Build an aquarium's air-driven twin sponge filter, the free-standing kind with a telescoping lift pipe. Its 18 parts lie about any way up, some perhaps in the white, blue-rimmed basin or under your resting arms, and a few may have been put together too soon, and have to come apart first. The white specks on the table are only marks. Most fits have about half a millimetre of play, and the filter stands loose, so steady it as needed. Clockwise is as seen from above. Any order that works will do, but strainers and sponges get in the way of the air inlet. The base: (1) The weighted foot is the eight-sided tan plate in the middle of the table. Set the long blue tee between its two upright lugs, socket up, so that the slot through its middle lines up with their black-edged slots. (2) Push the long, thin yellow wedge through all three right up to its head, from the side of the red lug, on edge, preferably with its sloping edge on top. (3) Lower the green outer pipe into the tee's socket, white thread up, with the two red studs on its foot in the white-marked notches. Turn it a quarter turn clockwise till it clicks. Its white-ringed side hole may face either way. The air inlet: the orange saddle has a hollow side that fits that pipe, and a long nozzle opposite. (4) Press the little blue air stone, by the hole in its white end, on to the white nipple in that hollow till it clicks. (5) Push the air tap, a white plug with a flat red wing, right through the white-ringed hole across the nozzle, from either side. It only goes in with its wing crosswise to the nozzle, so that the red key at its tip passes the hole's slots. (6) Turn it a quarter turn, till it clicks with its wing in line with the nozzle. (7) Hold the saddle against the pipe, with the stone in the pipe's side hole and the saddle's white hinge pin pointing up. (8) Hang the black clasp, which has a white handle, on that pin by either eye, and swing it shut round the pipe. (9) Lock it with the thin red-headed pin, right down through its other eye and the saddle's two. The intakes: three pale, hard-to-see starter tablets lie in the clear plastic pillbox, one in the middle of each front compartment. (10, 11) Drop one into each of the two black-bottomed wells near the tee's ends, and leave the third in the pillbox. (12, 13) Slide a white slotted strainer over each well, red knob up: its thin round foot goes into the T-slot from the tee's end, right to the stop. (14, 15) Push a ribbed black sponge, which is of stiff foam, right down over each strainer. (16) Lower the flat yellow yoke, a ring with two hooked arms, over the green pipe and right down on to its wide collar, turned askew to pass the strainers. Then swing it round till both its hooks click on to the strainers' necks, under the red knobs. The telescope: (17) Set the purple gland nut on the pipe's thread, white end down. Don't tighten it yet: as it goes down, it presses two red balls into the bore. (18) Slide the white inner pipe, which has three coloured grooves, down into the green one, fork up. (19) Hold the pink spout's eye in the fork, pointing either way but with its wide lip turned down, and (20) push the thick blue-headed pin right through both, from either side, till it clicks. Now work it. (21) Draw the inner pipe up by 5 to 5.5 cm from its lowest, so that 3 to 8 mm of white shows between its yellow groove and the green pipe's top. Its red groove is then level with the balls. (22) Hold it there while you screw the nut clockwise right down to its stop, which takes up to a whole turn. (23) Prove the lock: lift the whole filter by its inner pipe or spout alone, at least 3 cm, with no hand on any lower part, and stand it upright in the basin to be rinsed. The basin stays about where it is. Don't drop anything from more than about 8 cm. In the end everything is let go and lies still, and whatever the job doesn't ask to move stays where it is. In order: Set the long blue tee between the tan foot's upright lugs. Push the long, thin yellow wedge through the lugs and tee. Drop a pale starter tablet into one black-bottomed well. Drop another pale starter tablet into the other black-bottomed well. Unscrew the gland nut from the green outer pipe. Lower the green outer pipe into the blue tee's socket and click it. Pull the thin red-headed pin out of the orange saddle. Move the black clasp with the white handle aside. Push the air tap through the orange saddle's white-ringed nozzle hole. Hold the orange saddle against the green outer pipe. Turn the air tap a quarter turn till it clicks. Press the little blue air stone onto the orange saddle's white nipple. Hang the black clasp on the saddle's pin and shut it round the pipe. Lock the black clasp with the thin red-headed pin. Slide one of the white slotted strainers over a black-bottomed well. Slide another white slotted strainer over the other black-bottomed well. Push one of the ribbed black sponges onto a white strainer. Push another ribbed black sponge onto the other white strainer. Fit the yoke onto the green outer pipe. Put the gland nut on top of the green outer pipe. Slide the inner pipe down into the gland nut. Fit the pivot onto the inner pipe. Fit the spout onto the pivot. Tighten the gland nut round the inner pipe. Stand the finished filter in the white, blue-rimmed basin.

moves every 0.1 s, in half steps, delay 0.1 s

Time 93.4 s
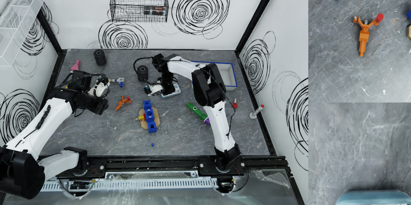C558 R518712397499600500469499595013 L446679360523586545588501453050

R500500500501500499487
R500500500500500497493
R500500500500500497493
R500500500500500497493
hold
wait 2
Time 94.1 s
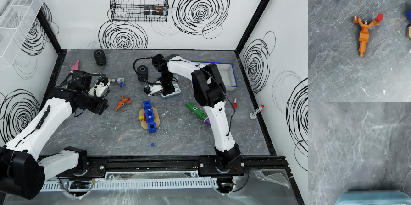C558 R518712397499600501469499595008 L446679360523586545588501453050

hold
hold
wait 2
R504486496497500500493
R507472490496500499493
R505450488
